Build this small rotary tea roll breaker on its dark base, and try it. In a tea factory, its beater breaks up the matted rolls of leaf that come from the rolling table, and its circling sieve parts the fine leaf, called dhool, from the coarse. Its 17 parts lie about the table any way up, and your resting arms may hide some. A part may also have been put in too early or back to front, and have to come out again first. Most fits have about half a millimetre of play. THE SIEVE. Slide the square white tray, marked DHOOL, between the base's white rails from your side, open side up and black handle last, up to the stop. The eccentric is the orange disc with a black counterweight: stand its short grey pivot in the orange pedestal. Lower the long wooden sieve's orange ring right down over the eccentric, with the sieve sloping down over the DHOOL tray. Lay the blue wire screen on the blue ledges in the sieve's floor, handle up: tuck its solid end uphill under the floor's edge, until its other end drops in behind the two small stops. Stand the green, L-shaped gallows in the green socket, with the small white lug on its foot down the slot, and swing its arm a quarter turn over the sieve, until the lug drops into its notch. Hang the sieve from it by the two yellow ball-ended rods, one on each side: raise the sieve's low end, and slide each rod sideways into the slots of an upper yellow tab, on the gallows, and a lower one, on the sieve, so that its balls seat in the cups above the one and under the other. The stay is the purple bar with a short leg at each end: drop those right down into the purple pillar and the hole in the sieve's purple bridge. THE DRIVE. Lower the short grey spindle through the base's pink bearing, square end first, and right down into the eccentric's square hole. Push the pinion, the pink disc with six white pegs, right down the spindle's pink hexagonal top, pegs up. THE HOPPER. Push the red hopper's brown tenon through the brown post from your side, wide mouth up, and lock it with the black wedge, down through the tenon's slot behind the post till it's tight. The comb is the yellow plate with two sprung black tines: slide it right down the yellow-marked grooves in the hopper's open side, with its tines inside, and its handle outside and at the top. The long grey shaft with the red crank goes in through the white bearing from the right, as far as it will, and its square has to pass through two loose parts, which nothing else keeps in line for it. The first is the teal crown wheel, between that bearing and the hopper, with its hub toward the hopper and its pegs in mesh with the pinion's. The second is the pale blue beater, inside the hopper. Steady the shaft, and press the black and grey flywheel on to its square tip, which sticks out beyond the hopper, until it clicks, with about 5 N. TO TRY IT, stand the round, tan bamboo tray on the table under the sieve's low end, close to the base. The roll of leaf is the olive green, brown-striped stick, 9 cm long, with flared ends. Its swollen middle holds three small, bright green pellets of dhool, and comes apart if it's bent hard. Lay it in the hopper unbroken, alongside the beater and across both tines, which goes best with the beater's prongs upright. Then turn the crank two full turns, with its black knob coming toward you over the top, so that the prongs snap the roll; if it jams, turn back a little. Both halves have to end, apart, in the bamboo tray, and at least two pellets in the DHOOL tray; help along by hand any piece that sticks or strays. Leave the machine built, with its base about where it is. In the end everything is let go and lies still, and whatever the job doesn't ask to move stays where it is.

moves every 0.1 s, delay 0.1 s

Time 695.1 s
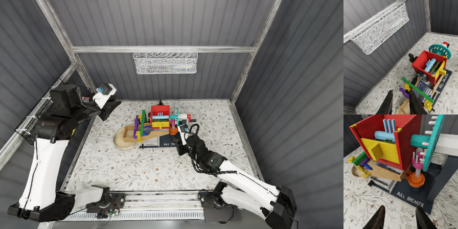C551 R507669341450544575586513550042 L442609355555537575566536434020

R521510507493505521500
R519506508492504525500
R513502507492502527500
R511500508492501528500
R510499509493501528500
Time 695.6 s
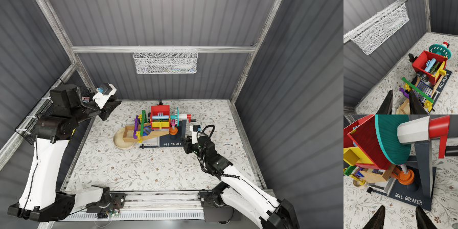C551 R518674345449538577585537538042 L442609355555537575566536434020

R510499510493501528500
R509497512493500528500
R509495513493500528500
R507495514493500528500
R506495514494500527500
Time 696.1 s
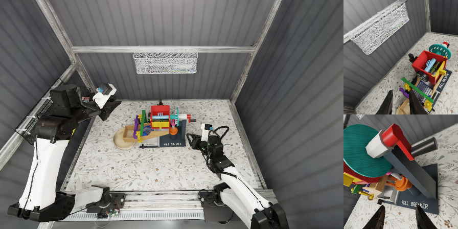C551 R526676352444527579568569525042 L442609355555537575566536434020

R505494513495500525500
R505492513496500523500
R504490512497500521500
R503490512497500519500
R503492510497500516500
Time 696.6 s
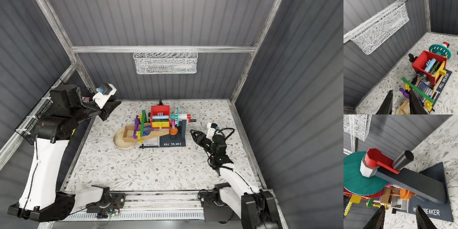C551 R530676357442518580549585517042 L442609355555537575566536434020

R502494509497500514500
R503495508497501512500
R503497508497501511500
R503498508497501510500
R503499508497501510500
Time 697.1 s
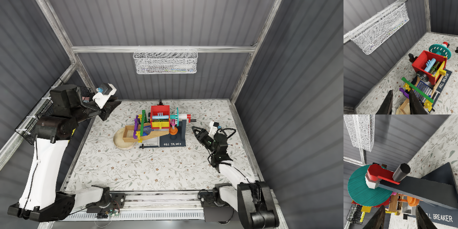C551 R532674361442510581534593512042 L442609355555537575566536434020

R503499508497501509500
R503499507497501509500
R503499508497501509500
R503499508497501509500
R503499509497501509500
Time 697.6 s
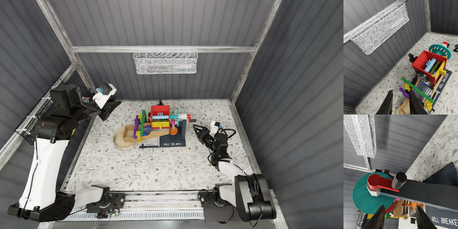C551 R533674363443507582524597508042 L442609355555537575566536434020

R503497509497501509500
R503496510498501510500
R503495510498501510500
R503494511498502510500
R502492512498502510500
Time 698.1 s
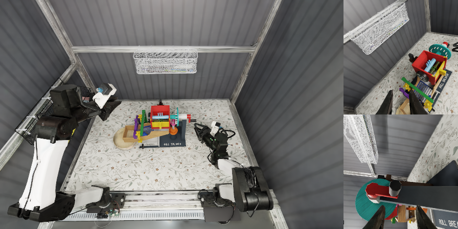C551 R534675366444504583513599504042 L442609355555537575566536434020

R502492510499501508500
R503492512499502508500
R503490513499502508500
R503490513500502507500
R503491511501502505500
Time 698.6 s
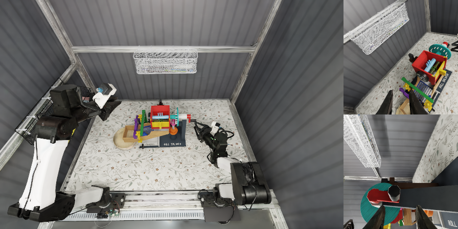C551 R535674368444502583503600500042 L442609355555537575566536434020

R503493508501502502500
R503494507
R503494507
R503495507
R502496506
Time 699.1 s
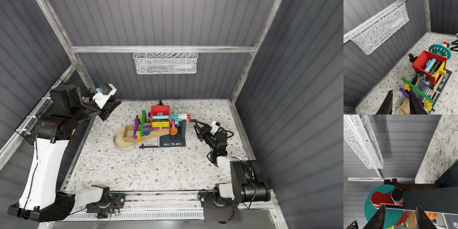C551 R535672369445499583500600501042 L442609355555537575566536434020

R502500504
R501503502
R500503501
R500502501
hold
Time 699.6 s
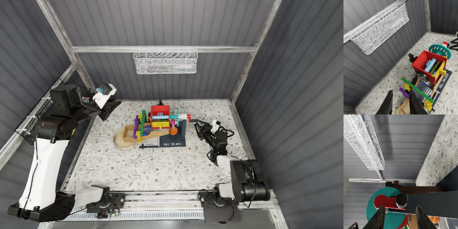C551 R536672370446499584500600501042 L442609355555537575566536434020

hold
R499502500
hold
hold
hold
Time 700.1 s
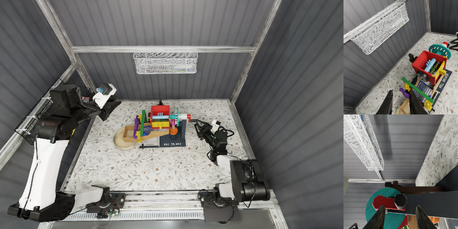C551 R536672370446500584500600500042 L442609355555537575566536434020

hold
hold
L506506488500500505479
L512512477500500510479
L518521469500500513492
L517528468500499515500
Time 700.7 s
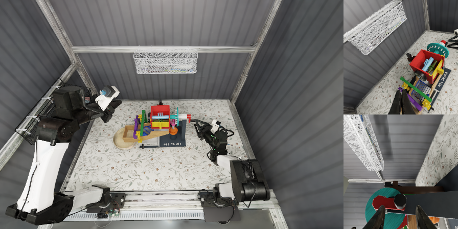C551 R536672370446500584500600500042 L446611351555538574563539433000

L511531475499496515500
L511535483499495515500
L512537488499494515500
L513538489500494514500
L513535492501493512500
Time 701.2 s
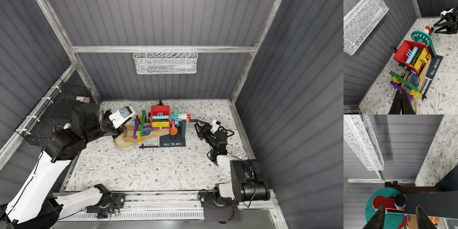C551 R536672370446500584500600500042 L457625338550550571550550430000

L513532494502492510500
L514531496503492509500
L508519500503492505500
L509519503503493504500
L512522504503493505500
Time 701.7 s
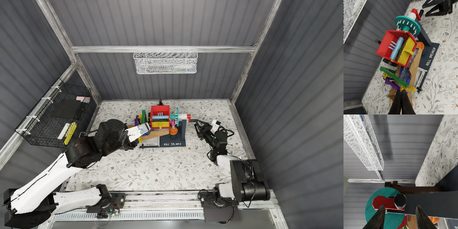C551 R536672370446500584500600500042 L463637334541555573545557431000

L520532501502495507500
L516526501501496505500
L515526504501495505500
L516526505502495505500
L522533504502496506500
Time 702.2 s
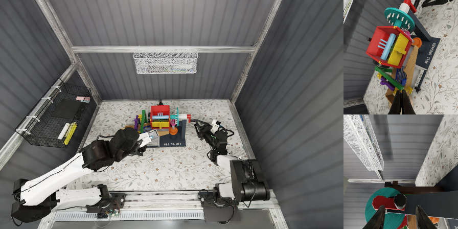C551 R536672370446500584500600500042 L470647333536557574540562432000

L517528504501497505500
L516527506502496505500
L517526507502496504500
L522534506502497506500
L516528505501497505500
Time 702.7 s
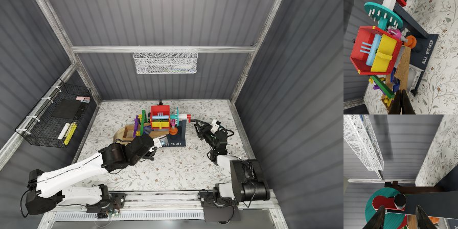C551 R536672370446500584500600500042 L479661334530560574534566433000

L516528506502497505500
L517527508502497505500
L521535509502497507500
L515529507501497506500
L515529508502498506500
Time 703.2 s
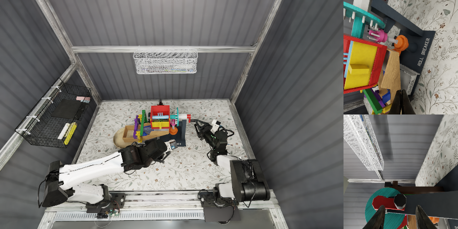C551 R536672370446500584500600500042 L486674336524563574527569433000

L516528510502498505500
L520535512502498507500
L515530509502499507500
L515528510502499507500
L517525513503499507500
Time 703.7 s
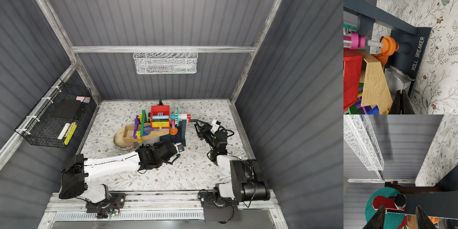C551 R536672370446500584500600500042 L492685339519564574524570433000

L520531516503499509500
L516523513503500508500
L515520516503500508500
L516519520504499507500
L521526524504499509500
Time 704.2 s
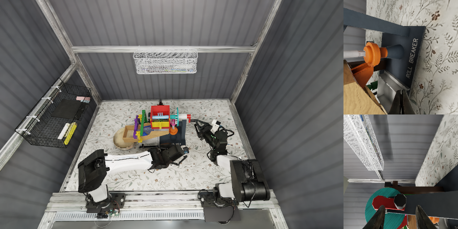C551 R536672370446500584500600500042 L499696343514565574516573433000

L513523518503499509500
L508522519502499510500
L507516520502499509500
L509516523503499508500
L506519520502499509500
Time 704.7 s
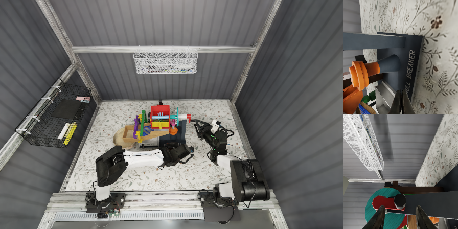C551 R536672370446500584500600500042 L506705350508565575510575434000

L501514513502499508500
L500510511502499507500
L500508511502499507500
L500509512502499507500
L499511512501499507500
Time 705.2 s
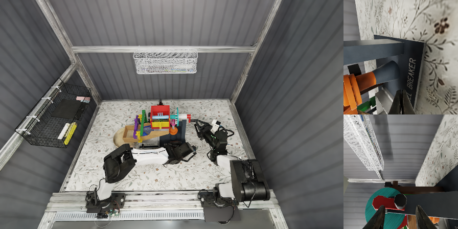C551 R536672370446500584500600500042 L507709353506565576505575435000

L497511510501498508500
L498510510501498507500
L498510510501498507500
L495510508500499508500
L493509506500499507500
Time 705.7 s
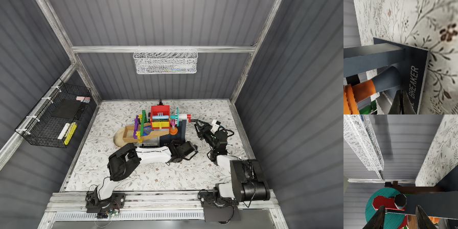C551 R536672370446500584500600500042 L509711357504565576503576435000

L493508504500499507500
L493507502500499506500
L494507502500499506500
L494507502500498505500
L494506502500498505500
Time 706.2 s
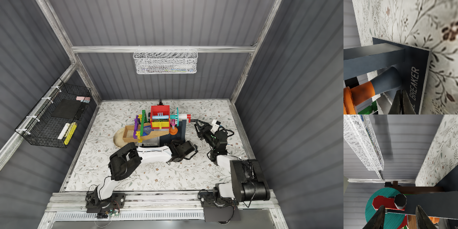C551 R536672370446500584500600500042 L509712357502565576501576435000

L495504501500499503500
L496501501
hold
hold
hold
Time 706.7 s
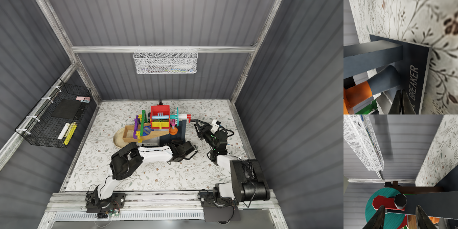C551 R536672370446500584500600500042 L508713358499565576500576435000

L500507499
L500513499
L500514499
L500517499
L500518499
L500515499
L500515499
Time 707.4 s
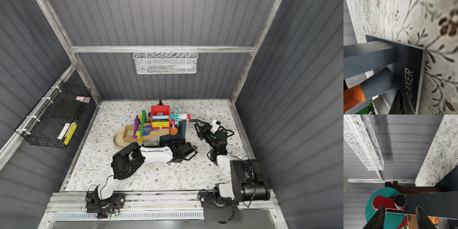C551 R536672370446500584500600500042 L508717358499565576500576435000

L500514499
L501512499
L500513499
L500514499
L500513499
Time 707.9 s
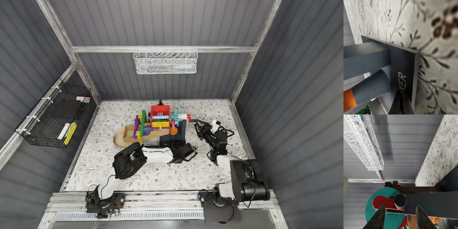C551 R536672370446500584500600500042 L508720358500564577500577436000

L499512498
L499512498
L498512497
L498512497
L498512497
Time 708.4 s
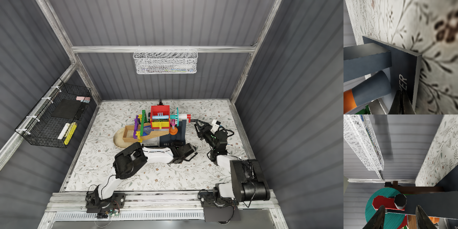C551 R536672370446500584500600500042 L508720359500563578501578437000

L498512496
L498511496498501502500
L498511496497501502500
L498511496497501502500
L497510496497501502500
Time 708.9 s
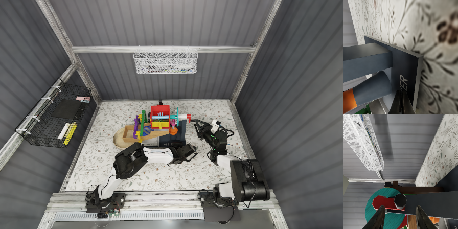C551 R536672370446500584500600500042 L508720359500562579502579438000

L497510496497501502500
L498510496497501502500
L498509497496501501500
L498509497496501501500
L498509497496501501500
L498510497496501501500
L498509497496501502500
L498509497496501501500
L498509497496501501500
L498509497496501501500
L498509497496501502500
R496500504 L498509497496501501500
R493500508 L498509497496501501500
R492499510 L498510497496501502500
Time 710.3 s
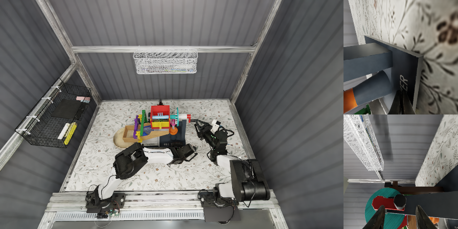C551 R536673371446500584500600500042 L508720359500561579502579439000

R491494511 L498510497496501502500
R492488511504500501500 L498509497496501501500
R492488511504500501500 L498509497496501501500
R492489511503500501500 L498509497496501501500
R492489511503500501500 L498509497496501501500
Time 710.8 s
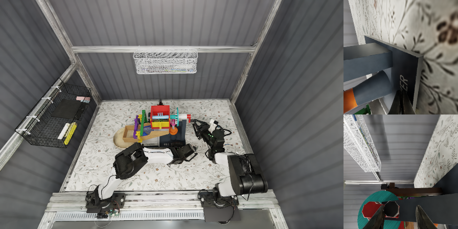C551 R533675373446502584500600498042 L508720359500561579502579439000

R493488510503500501500 L498509497496501501500
R494490508 L498509497496501501500
R496490506 L498510497496501502500
R497490504 L498509497496501501500
R497490504 L498509497496501501500
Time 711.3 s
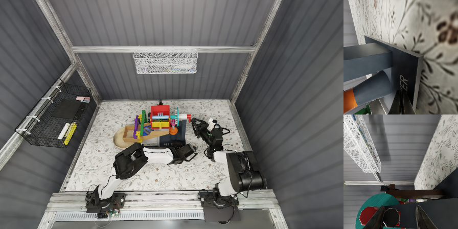C551 R532675375447502585500600498042 L508720359500561579502579439000

R496490504 L498510497496501502500
R496490504 L498509497496501501500
R497492503 L498509497496501501500
R499497501 L498509497496501501500
R499500500 L498510497496501502500
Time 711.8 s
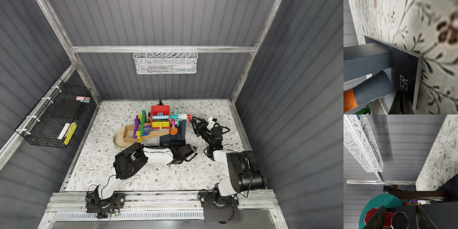C551 R531672376447500585500600500042 L508720359500561579502579439000

R500500500 L498510497496501502500
L498509497496501501500
L498509497496501501500
L498509497496501501500
R500500500500500500492 L498509497496501501500
R500500500500500500492 L498509497496501501500
R500500500500500500484 L498509497496501501500
R500500500500500500484 L498510497496501502500
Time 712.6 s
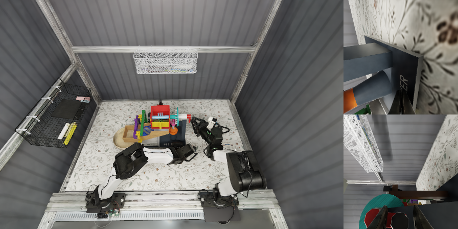C551 R531672376447500585500600500030 L508720359500561579502579439000

R500500500500500500484 L498509497496501501500
R500500500500500500486 L498509497496501501500
R500500500500500500489 L498509497496501501500
R500500500500500500489 L498510497496501501500
R500500500500500500493 L498509497496501501500
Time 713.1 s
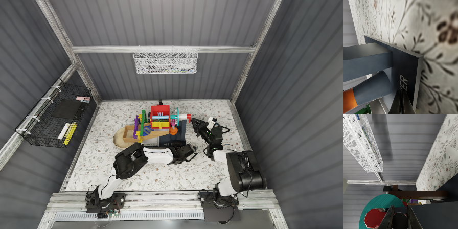C551 R531672376447500585499600500017 L508720359500561579502579439000

R500500500500500500494 L498509497496501501500
R500500500500500500494 L498510497496501501500
L498509496496501501500
L498509497496501501500
L498509497496501501500
L498510497496501502500
L498509497496501501500
L498509497496501501500
L498509497496501502500
L498509497496501501500
L498509497496501501500
L498509497496501501500
L498509497496501501500
L498509497496501501500
R499499505 L498509497496501501500
R499499510 L498510497496501502500
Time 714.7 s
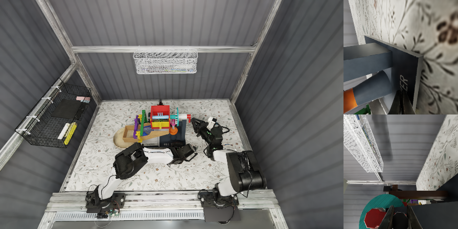C551 R531672376447500585499600500017 L508720359500561579502579439000

R499498514 L498509497496501501500
R499497513 L498509497496501501500
R499497510 L498509497496501501500
R499495511 L498509497496501501500
R499493514 L498509497496501501500
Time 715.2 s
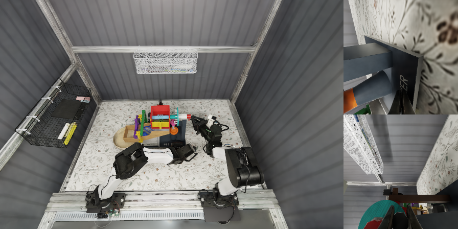C551 R531672380447499585499600500017 L508720359500561579502579439000

R499495510 L498509497496501501500
R499496506 L498510497496501502500
R499499503 L498510497496501502500
R500499502 L498509497496501501500
R500499502 L498509496496501501500
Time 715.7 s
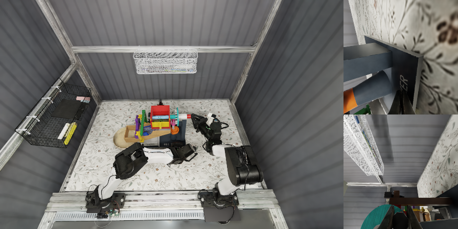C551 R531671383447499585499600500017 L508720359500561579502579439000

R500499502 L498509497496501501500
R499499502 L498510497496501501500
R500499502 L498509497496501501500
R500499502 L498509497496501501500
L498510497496501501500
L498510497496501501500
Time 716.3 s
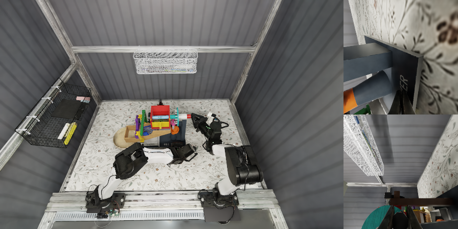C551 R531670384447499585499600500017 L508720359500561579502579439000

L498509497496501501500
R500502498 L498509497496501501500
R500498502 L498509497496501501500
R500494506 L498510497496501502500
R500489509 L498509497496501501500
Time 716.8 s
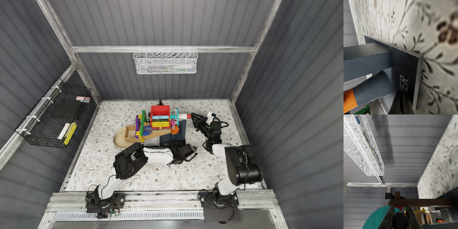C551 R531669384447499585499600500017 L508720359500561579502579439000

R500486510 L498509497496501501500
R500484507 L498509496496501501500
R500483506 L498509497496501501500
R500490503 L498510497496501501500
R500491503 L498509497496501501500
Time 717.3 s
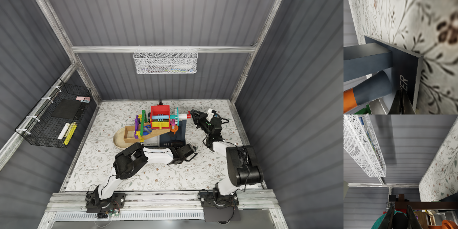C551 R531665387446500584499600499017 L508720359500561579502579439000

R500490502 L498509497496501501500
R500490502 L498509497496501501500
R500490502 L498509497496501501500
R500490502 L498509497496501501500
R500490502 L498510497496501501500
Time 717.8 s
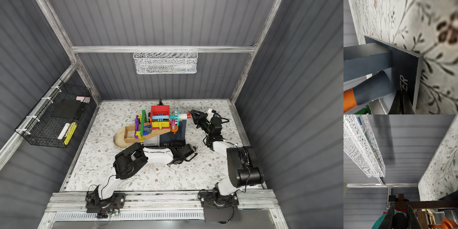C551 R531665387446501584499600498017 L508720359500561579502579439000

R500490502 L498510497496501502500
R500490502 L498509497496501501500
R500490502 L498509497496501501500
R500490502 L498509497496501501500
R500490502 L498509497496501501500
R500490502 L498509497496501501500
R500485502 L498509497496501501500
R500480502 L498509497496501501500
R500475500 L498509497496501501500
R500470499504501500490 L498509497496501501500
R500470499506501500490 L498509497496501501500
R500470499507501500490 L498509497496501501500
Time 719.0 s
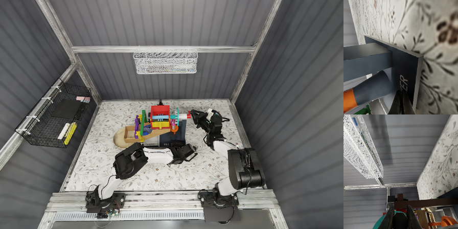C551 R531666387446506584500600492017 L508720359500561579502579439000

R500470499509501501490 L498509497496501501500
R500470499509501501490 L498509497496501501500
R500470499510501501490 L498509497496501501500
R500470499510501501490 L498510497496501501500
R500471499510501501490 L498509497496501501500
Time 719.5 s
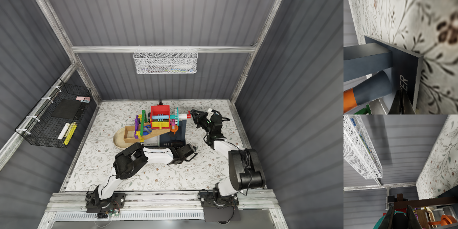C551 R531665387446507584500600492017 L508720359500561579502579439000

R500472498509501501490 L498509497496501501500
R500474498509501501490 L498509497496501501500
R500476498508500501490 L498509497496501501500
R500476498509500501490 L498509497496501501500
R500477498508500501490 L498510497496501501500
